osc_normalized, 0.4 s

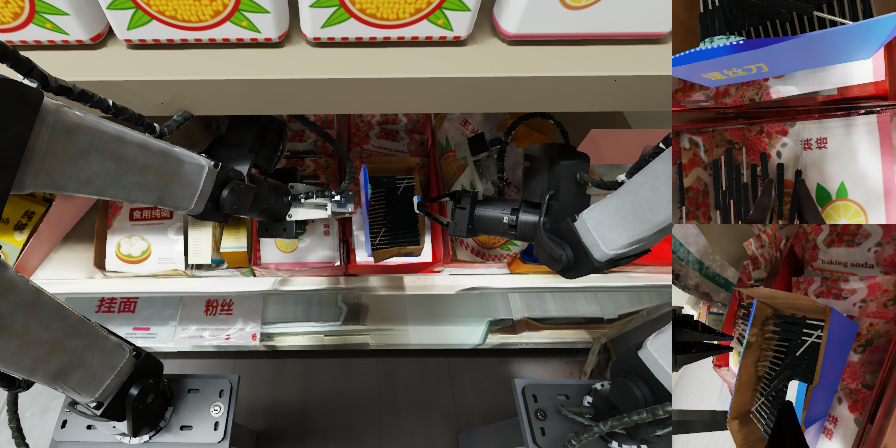R 291 -85 94, 44 79 -43, 46 -61 -64, 0. L 291 97 78, 38 -44 -81, -89 4 -45, 17. Camera -58 46 595, 53 1 -85, 1 -100 -1

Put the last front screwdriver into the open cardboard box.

[0.003, 0.001, 0.000, 0.000, 0.000, 0.000, 1.00, 0.006, 0.046, -0.025, 0.069, -0.062, -0.103, 0.64]
